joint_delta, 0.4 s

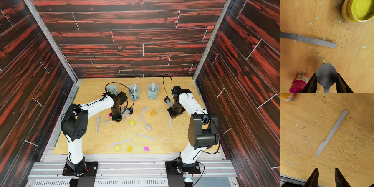R joints 3 97 73 -66 -1 -26, 299 -288 98, -1 0 -100, 48 -88 -1, 28. L joints -33 115 85 -62 -1 45, 306 108 47, -3 3 -100, -98 -21 3, 31. Camera -114 -63 881, 62 1 -78, -1 -100 -1

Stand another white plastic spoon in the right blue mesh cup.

R500500500500500500501 L501476515477504501496
